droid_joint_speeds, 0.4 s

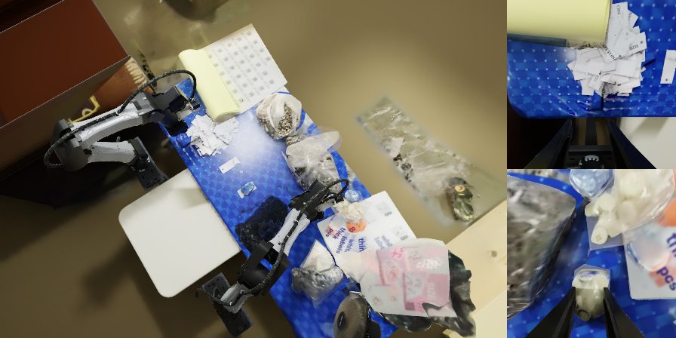R joints 18 122 84 -30 13 32, 464 -203 24, 40 -11 -91, -30 -96 -1, 35. L joints 1 63 46 -60 0 1, 208 314 114, 24 0 -97, 0 -100 0, 48. Camera 185 -204 1256, 13 20 -97, 83 -56 0

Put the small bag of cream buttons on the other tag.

[0.01, 0.00, 0.00, 0.00, 0.01, 0.02, 0.67, 0.00, 0.00, 0.00, 0.00, 0.00, 0.00, 0.48]
